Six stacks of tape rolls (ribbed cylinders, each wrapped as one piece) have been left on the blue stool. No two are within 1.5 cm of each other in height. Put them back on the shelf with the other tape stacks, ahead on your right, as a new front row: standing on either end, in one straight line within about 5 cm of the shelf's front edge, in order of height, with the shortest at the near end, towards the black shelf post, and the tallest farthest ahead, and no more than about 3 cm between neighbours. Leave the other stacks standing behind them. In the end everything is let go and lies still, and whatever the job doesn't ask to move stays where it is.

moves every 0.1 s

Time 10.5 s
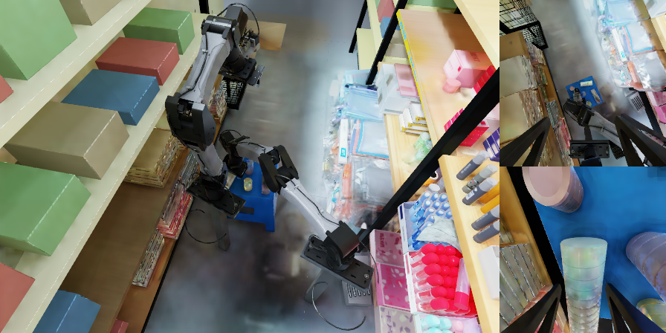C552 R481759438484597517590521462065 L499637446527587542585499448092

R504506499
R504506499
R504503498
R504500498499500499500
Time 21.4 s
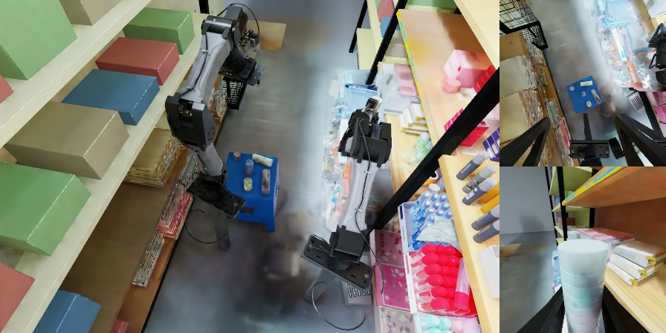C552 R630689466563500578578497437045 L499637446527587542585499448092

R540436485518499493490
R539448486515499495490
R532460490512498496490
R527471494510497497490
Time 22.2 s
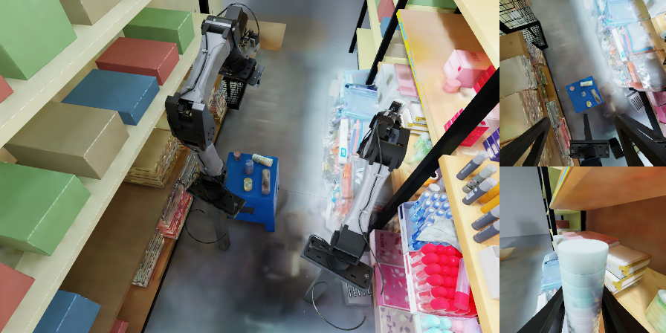C552 R650687460564497576576499436045 L499637446527587542585499448092

R532482493510500495490
R529480493512500494490
R525482497512500493490
R520482499512500492490
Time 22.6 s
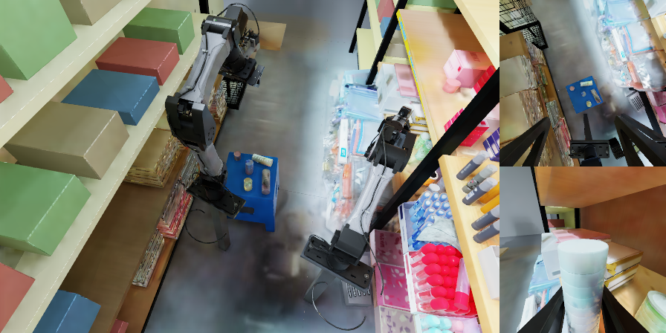C552 R659691458566497575575499434045 L499637446527587542585499448092

R515480499512500491490
R510483499511500492490
R507487498509501493490
R505490497507501495490
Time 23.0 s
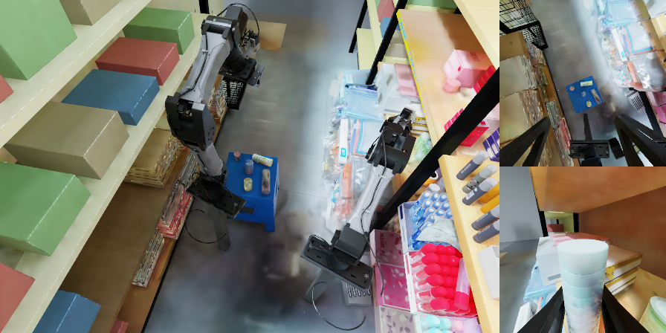C552 R661691459566491574575500433045 L499637446527587542585499448092

R505491496506501496490
R506494497503502497490
R507497497502502498490
R508500498500503500490
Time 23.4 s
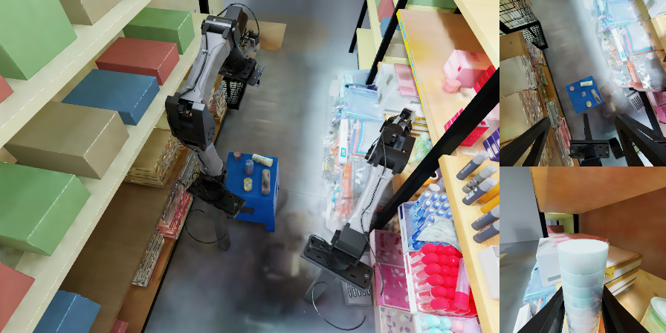C552 R661691459566490574575500433045 L499637446527587542585499448092

R508502498499503500490
R508502498499503500490
R507502497
R507502497
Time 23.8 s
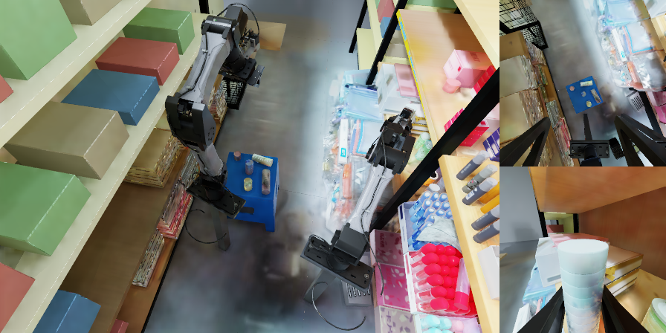C552 R662691460566490574574500433045 L499637446527587542585499448092

R507502497
R507502497
R507502496
R507502496
R507502496
R507502496
R507502496
R507502497
R506502497
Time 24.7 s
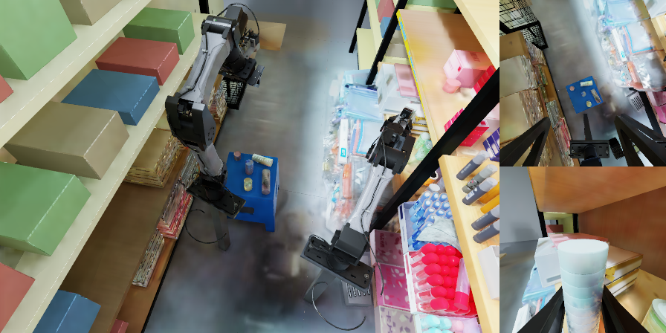C552 R662691460567490574574500433045 L499637446527587542585499448092

R505501497
R505502496
R505502496
R505502496
R505502496
R505502496
R504502496
R504502497
R504501497
R504502497
R504502497
R503502497
R503502497
R503501497
R503501498
R503501497
R503502497
R503501498
R503501498
R503501498
R503501498
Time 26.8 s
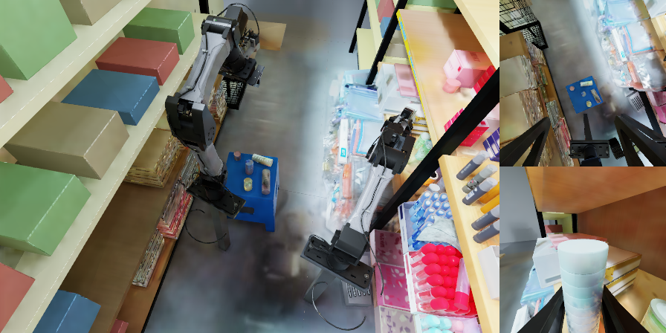C552 R662691459567490573574500432045 L499637446527587542585499448092

R502495497501501498529
R502489496504501497529
R501489497504500497525
R498487499504499497500
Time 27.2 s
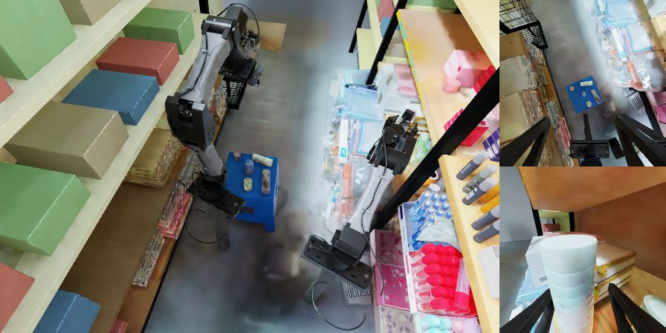C552 R665693458569491572572500431072 L499637446527587542585499448092

R488468498508498495500
R481452496512498493500
R478452493511498493500
R479451491511498494500
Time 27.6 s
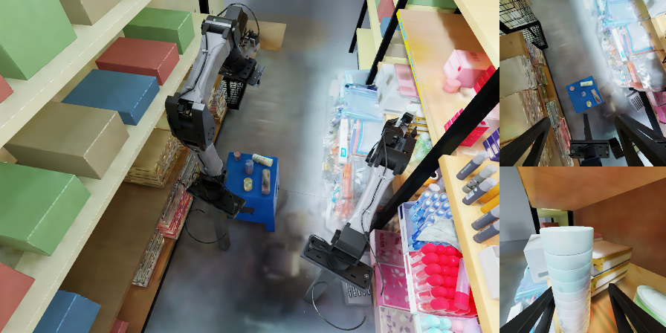C552 R664695455570492571571499430072 L499637446527587542585499448092

R473445489510497494500
R469440487510496493500
R460446487506493495500
R454455489501491497500
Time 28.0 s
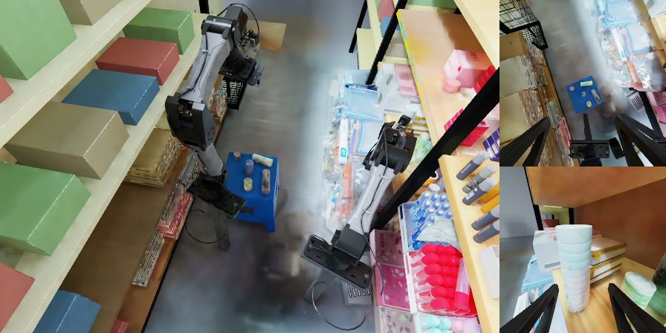C552 R657695450569497572572498430072 L499637446527587542585499448092

R454462493499490499500
R453468493497491500500
R452476492495492503500
R451484488492493504500
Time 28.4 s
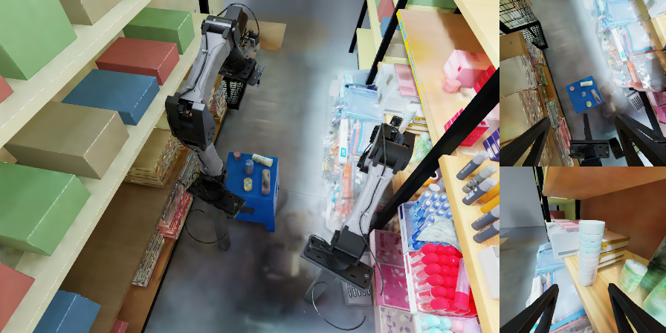C552 R645695445565507575576495435072 L499637446527587542585499448092

R449486490492493506500
R450488491493493506500
R450489492493493507500
R460488494496495506500
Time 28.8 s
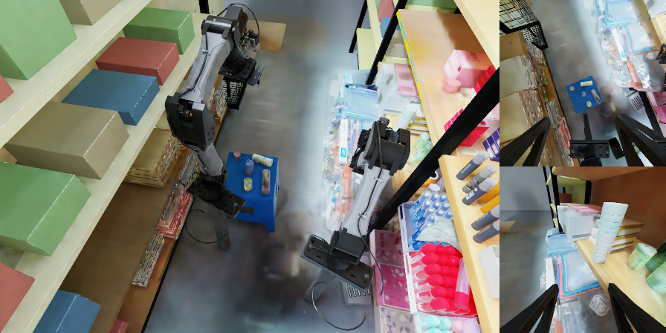C552 R632699442560523577580491440072 L499637446527587542585499448092

R460489493496495507500
R458490492496495507500
R452493491495494508500
R459488494497495507500
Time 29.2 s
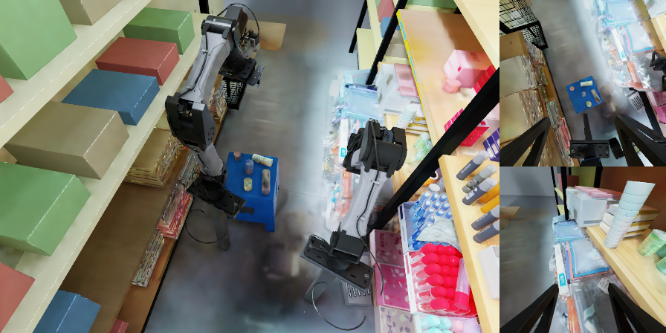C552 R620702440554535576583490446072 L499637446527587542585499448092

R459490494497495507500
R459493492496496507500
R453496490494495508500
R459493492496496507500
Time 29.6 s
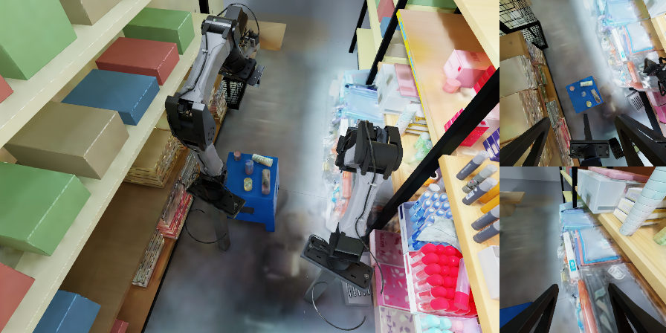C552 R609706438548546575587489451072 L499637446527587542585499448092

R459490495496496507500
R458489497496496508500
R452489499496495509500
R449488500496494509500
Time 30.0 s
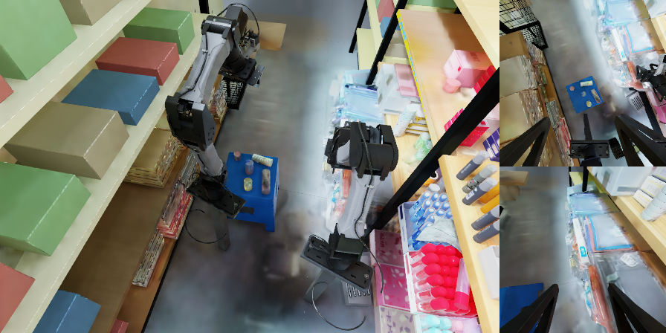C552 R596711436541558571590489457072 L499637446527587542585499448092

R450486502497494509500
R451485503497494509500
R455491502496494509500
R458499500495494510500
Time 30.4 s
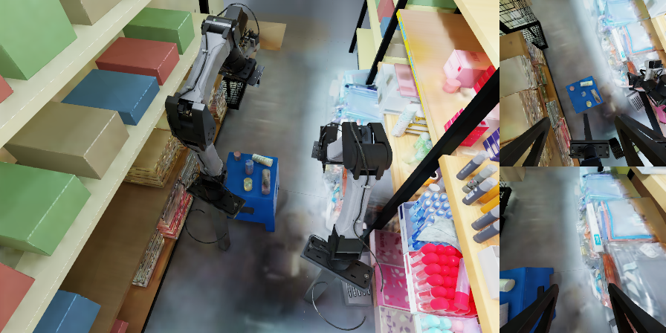C552 R583715435532568566593490465072 L499637446527587542585499448092

R460506498494494510500
R467505499495495510500
R461509497493495510500
R455512494491494511500
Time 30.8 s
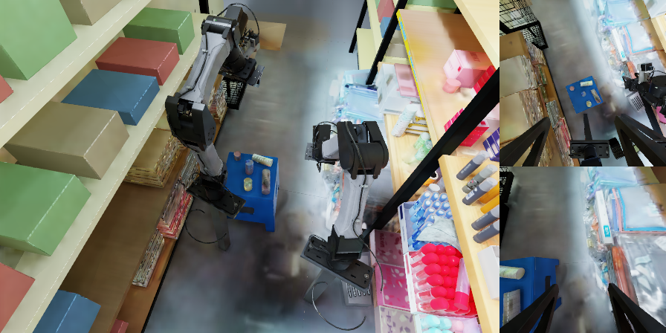C552 R575719434526575561595492469072 L499637446527587542585499448092

R447514492489493512500
R456509493491495511500
R457509492491495511500
R456510492490495511500
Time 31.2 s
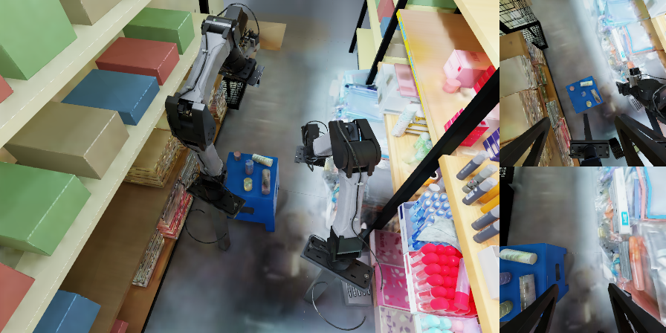C552 R564723432518582554597495475072 L499637446527587542585499448092

R449512491489494511500
R455509492491495510500
R455509490490495510500
R454510490489495511500
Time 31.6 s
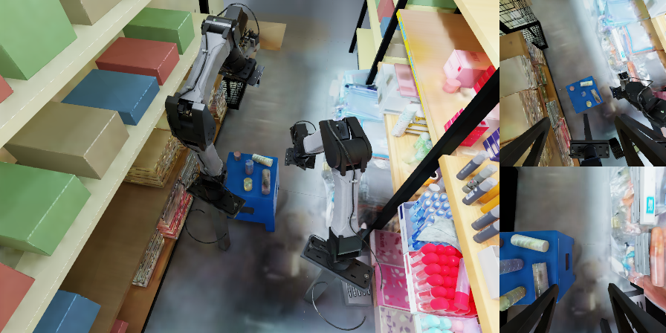C552 R553728431511588546598498481072 L499637446527587542585499448092

R448512491488494511500
R457508490490495510500
R457509489490495509500
R456510489489495509500
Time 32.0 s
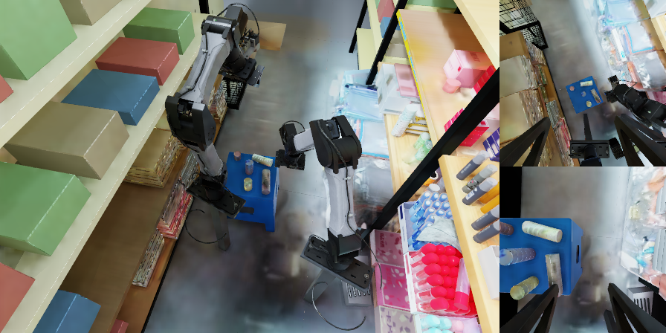C552 R542732430504592538599501487072 L499637446527587542585499448092

R458508492491496509500
R455508490491495509500
R459507489491496509500
R466505492492497508500
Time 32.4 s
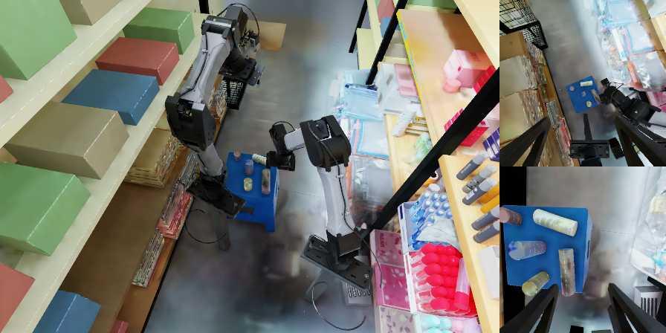C552 R532736430498595531600505491072 L499637446527587542585499448092

R469504492493497507500
R471503491493497507500
R474501491494498506500
R474500491494498506500
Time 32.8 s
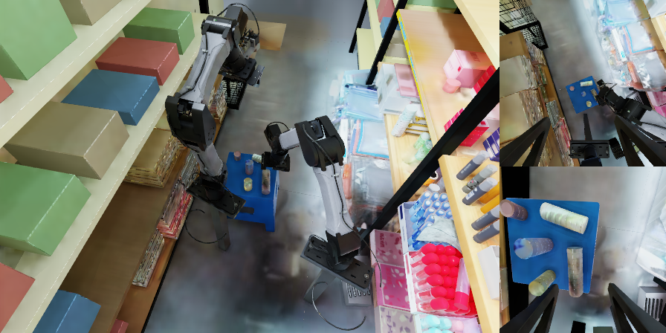C552 R527739430495596528600507494072 L499637446527587542585499448092

R476499491495498506500
R478499492496499505500
R479499493496499505500
R479499494497499505500
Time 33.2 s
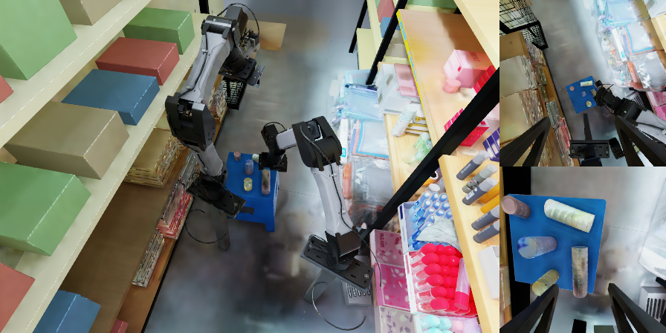C552 R524740430494596526600508495072 L499637446527587542585499448092

R481497495497499505500
R486494494498499504500
R490491495498499503500
R491491494498499503500
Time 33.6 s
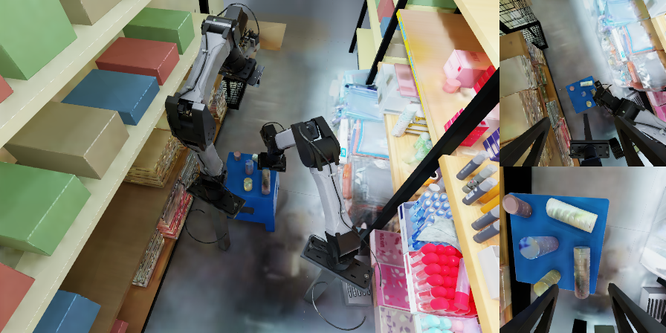C552 R523740430494596526600508495072 L499637446527587542585499448092

R490491494498499503500
R489491495499499504500
R489491496499499504500
R488491496499499504500
R488491496499499504500
R488491496499499504500
R488491496499499504500
R488491496499499504500
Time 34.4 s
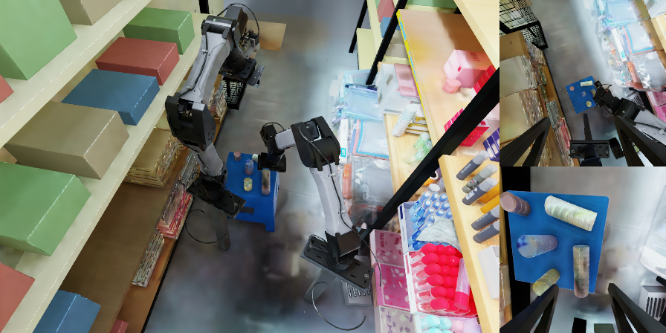C552 R523740430494597525600507495072 L499637446527587542585499448092

R489491497499499504500
R491491498500499503500
R494491501
R496491502
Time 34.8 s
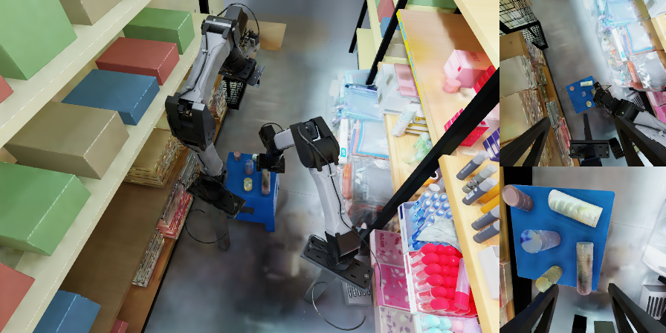C552 R522741428492597523600509497072 L499637446527587542585499448092

R497491503
R497490503
R497491503
R497490503
R497490503
R497490503
R497491503
R497490503
R499500495495501499496
R501509487487501496500
R504519480481502494500
R508532470476502492500
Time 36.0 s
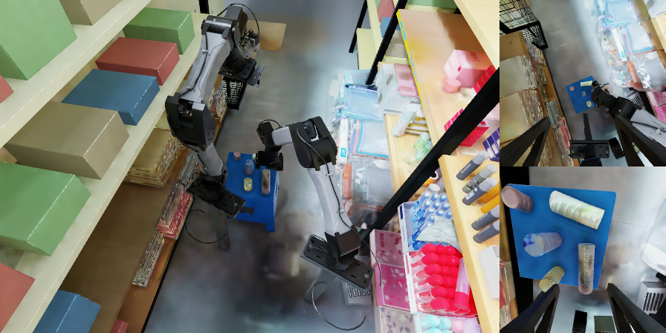C552 R521741430494599516600506496069 L499637446527587542585499448092

R509537470477502492500
R506534479480501493500
R502527490486501495500
R501523495490501496500
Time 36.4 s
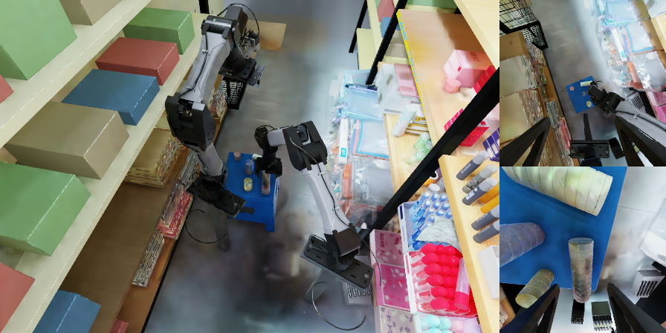C552 R521751428500600502600500495069 L499637446527587542585499448092

R502524492492501496500
R503526491493500497500
R502526493496500498500
R501523496
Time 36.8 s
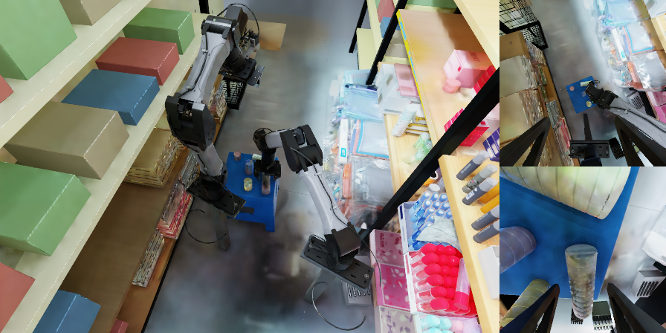C552 R521757428501600498600499495069 L499637446527587542585499448092

R500518500500500499500
R499513502
R500513499
R500515499
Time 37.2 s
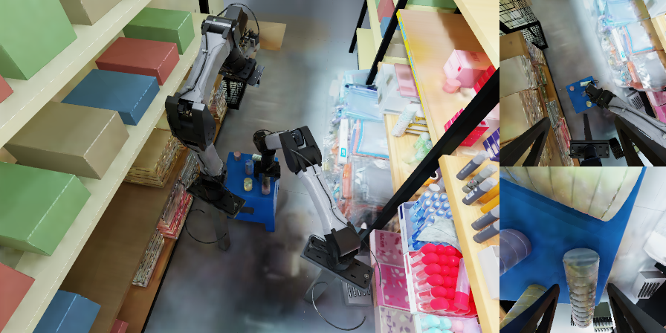C552 R521759429501600498600499495069 L499637446527587542585499448092

R500517498
R499512498
R498505500500499500500
R498502501
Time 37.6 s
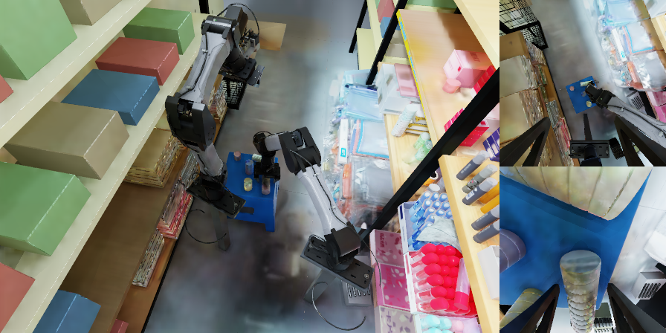C552 R521760429501600498600499495069 L499637446527587542585499448092

R498502500
R499504498
R499504498
R500504498
R500504498
R500504497
R500504497
R500504497
R500504497
R500504497
R500504497
R500504497
R500504498
R501504498
R501504498
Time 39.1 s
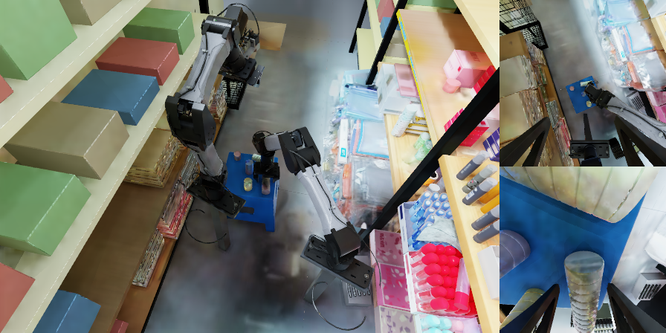C552 R520760429501600499600499495069 L499637446527587542585499448092

R501503499
R501503499
R501503499
R501503499500500500460
R501502499500500500460
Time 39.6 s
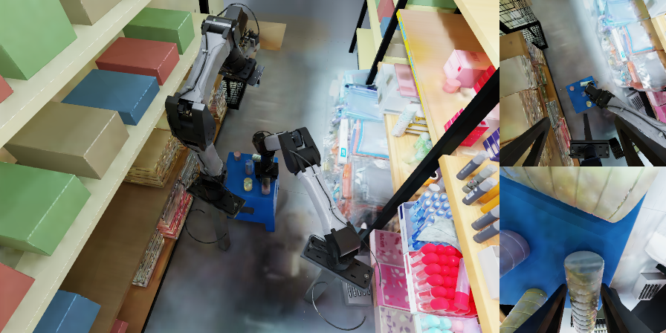C552 R520760429501600499600499495043 L499637446527587542585499448092

R501502499500500500460
R501502499500500500464
R501502499500500500464
R501502499500500500464
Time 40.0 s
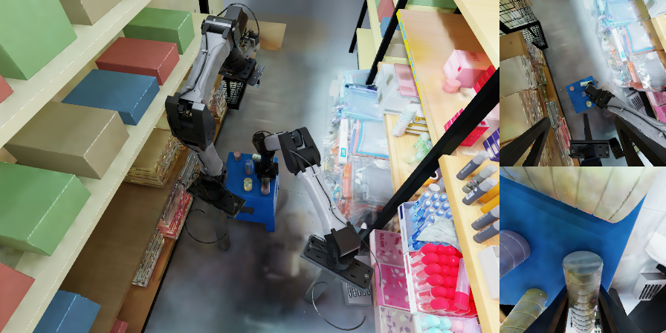C552 R520760429501600499600499495037 L499637446527587542585499448092

R501502499
R501503498
R502503498
R502502498
R502502498
R501502498
R501502498
R502502498
R502502498
R502502498
R502502498
R505484497501502497490
R509465497502504495490
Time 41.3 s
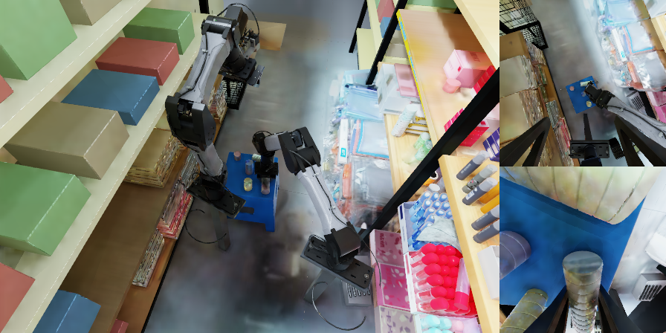C552 R521760428501600499600499495037 L499637446527587542585499448092

R514450508510506494490
R516435524519507494490
R522422537528509493490
R516433540526507496490
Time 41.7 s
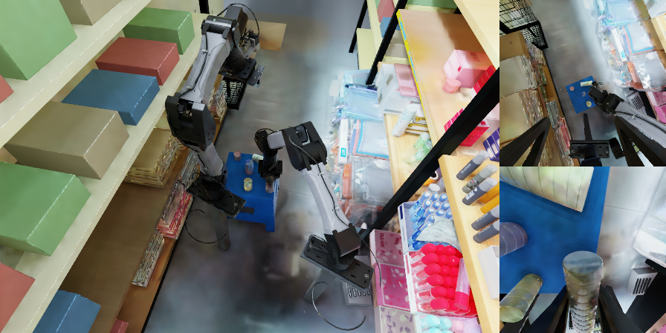C552 R525750427508600506599493492037 L499637446527587542585499448092

R523434539528508495490
R535438534528508493490
R549433529530509490490
R538440530526507492490
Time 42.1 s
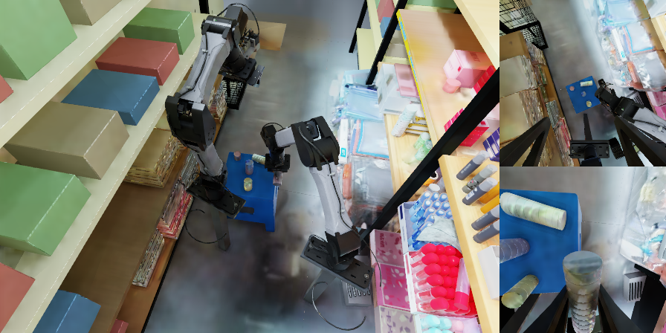C552 R535739429515596522598488485037 L499637446527587542585499448092

R539434536529508492490
R543431535532508491490
R537442525525506492490
R544437527528507492490
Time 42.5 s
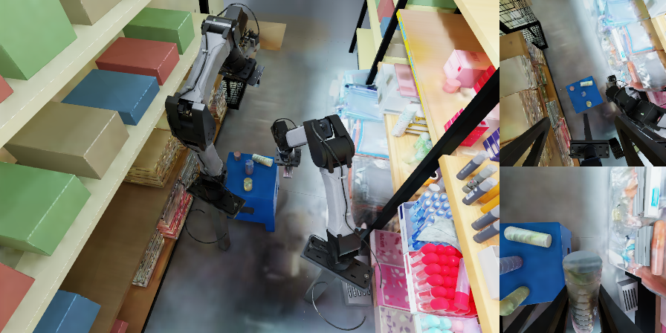C552 R546729432522590538596485477037 L499637446527587542585499448092

R549431531531508491490
R540440525526507492490
R545433527529508492490
R549429528532508491490
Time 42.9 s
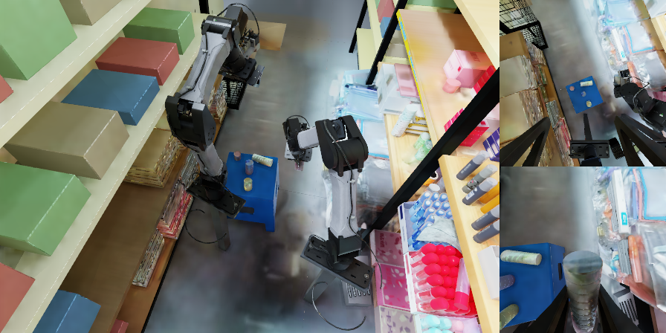C552 R557720435530581551594484470037 L499637446527587542585499448092

R540439521527506492490
R548432524529508491490
R551426525532508491490
R541434520528507492490
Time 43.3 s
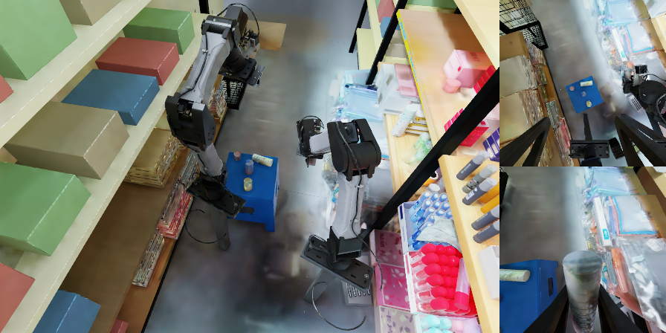C552 R570712436537570561591484463037 L499637446527587542585499448092

R548428520531509492490
R532438519526506493490
R540433516529507492490
R549426516532507491490
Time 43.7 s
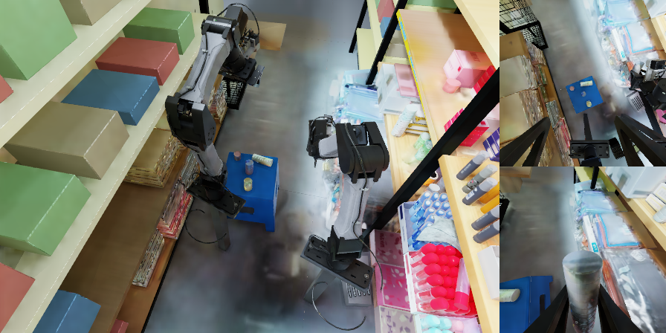C552 R581705438543558569589485457037 L499637446527587542585499448092

R541431514529507493490
R544424515532506492490
R527432515528503494490
R532441513527503493490
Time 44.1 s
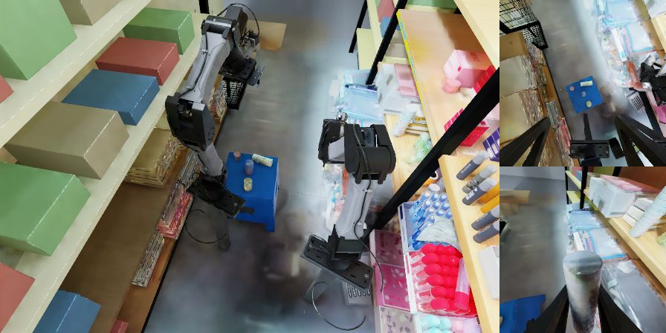C552 R592697440550544574586487450037 L499637446527587542585499448092

R539450511526504492490
R537455510524504493490
R542450512527505492490
R544443514530504490490
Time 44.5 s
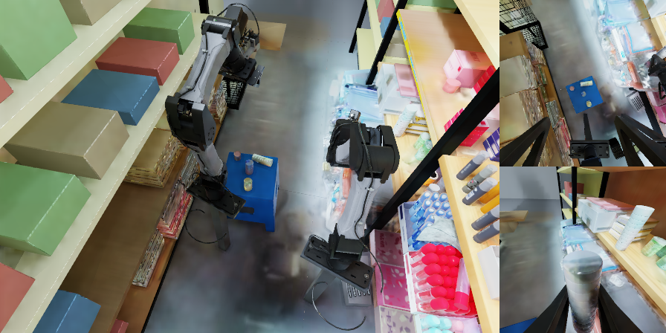C552 R604691441556530577582491444037 L499637446527587542585499448092

R549444513530504490490
R551445511529503490490
R546446512527502490490
R543449513524500490490
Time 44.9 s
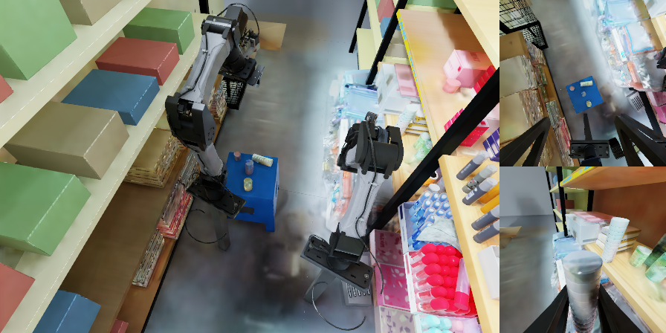C552 R620689441562517577578494438037 L499637446527587542585499448092

R542454513521499491490
R544460511518499492490
R533462509515499493490
R532466508514499493490
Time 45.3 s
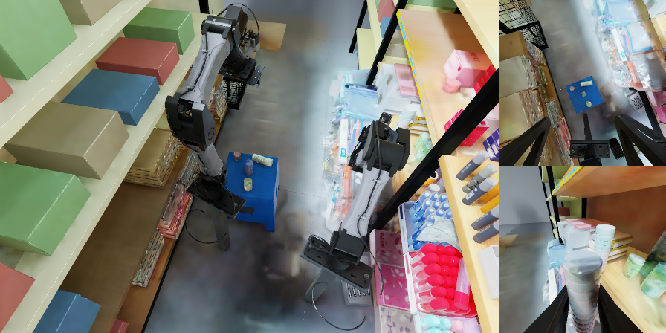C552 R633689442564511576577497436037 L499637446527587542585499448092

R535468508513499494490
R541470508513499494490
R547474505512501494490
R548477504512502495490
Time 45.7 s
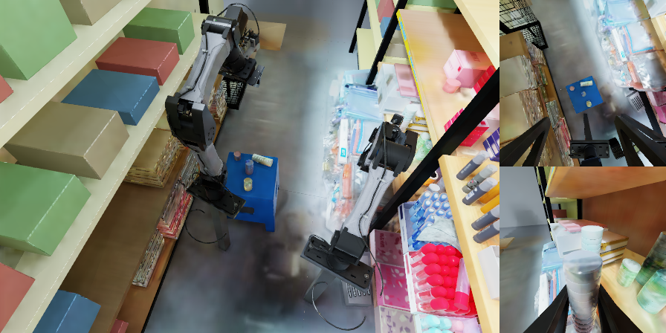C552 R645690443565509576576498435037 L499637446527587542585499448092

R534476505512500495490
R528475507513500494490
R526474507514500493490
R525474508514501493490
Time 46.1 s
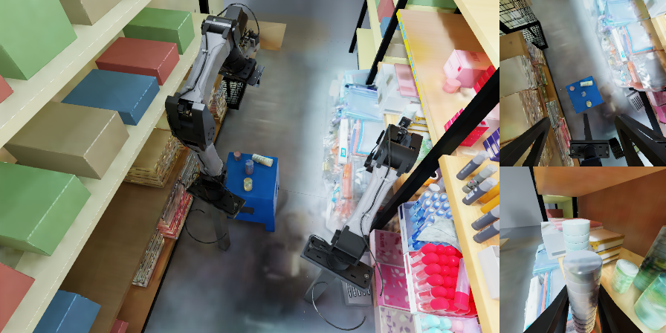C552 R654694444566508575575499434037 L499637446527587542585499448092

R523476506514502493490
R518477504513502493490
R514481503512502494490
R510485501509502495490
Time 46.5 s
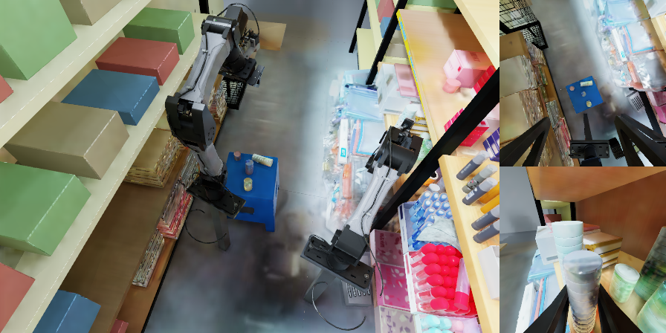C552 R657695445567502574574500433037 L499637446527587542585499448092

R509488500507502496490
R508490500506502497490
R509493500503502498490
R509496499501502500490
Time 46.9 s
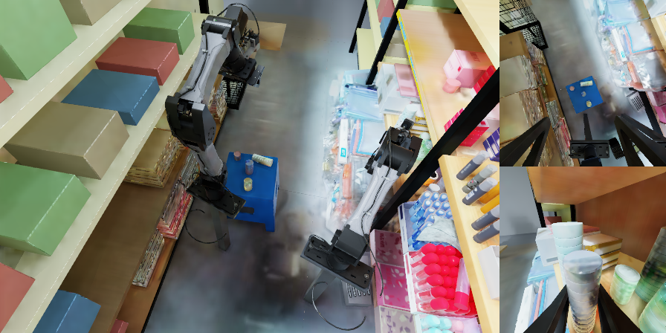C552 R657695445567500574574500433037 L499637446527587542585499448092

R509500499499503501490
R509501499498503501490
R508500499498502501490
R508501499498502501490
R508501499498502501490
R508500499498502501490
R508501499498502501490
R508501499498502501490
R508500499498502501490
R508500499498502501490
R508501499498502501490
R508501499498502501490
R508501499498502501490
R508501499498502501490
R508500499498502501490
R508501499498502501490
